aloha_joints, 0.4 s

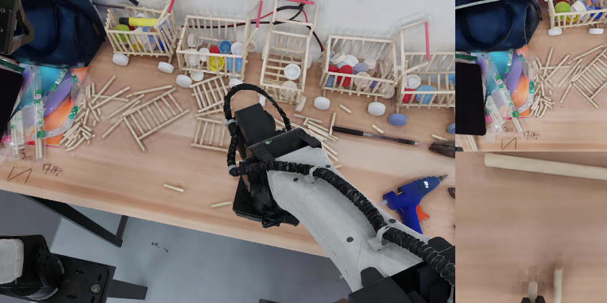R joints 34 86 45 -50 0 36, 180 -107 21, -2 -1 -100, -4 -100 1, 3. L joints 13 77 97 -84 5 12, 274 279 293, 44 1 -90, 0 -100 -1, 94. Camera 20 -75 683, 36 7 -93, 20 -98 0
[0.228, 1.352, 1.701, -1.469, 0.093, 0.210, 1.00, 0.597, 1.494, 0.779, -0.881, 0.000, 0.634, 0.03]

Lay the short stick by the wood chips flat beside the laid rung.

[0.228, 1.352, 1.701, -1.469, 0.093, 0.210, 1.00, 0.606, 1.500, 0.764, -0.835, 0.004, 0.606, 0.00]
